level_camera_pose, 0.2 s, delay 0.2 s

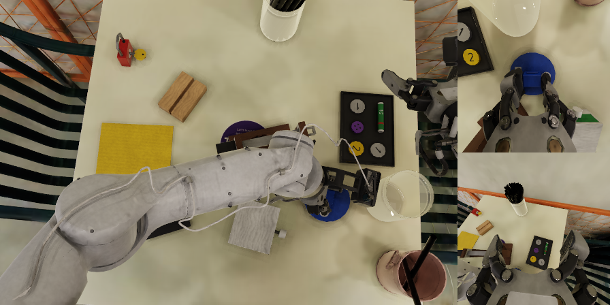R 310 611 292, -24 44 87, 97 8 23, 120. L 217 880 106, 49 86 -13, -25 0 -97, 34. Camera 915, 0 97 23, 100 0 0
R578653323476544587597508523120 L554720277549586487475500403034

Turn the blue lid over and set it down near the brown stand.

R574656322465544583593505536079 L554721276548587487475500403053
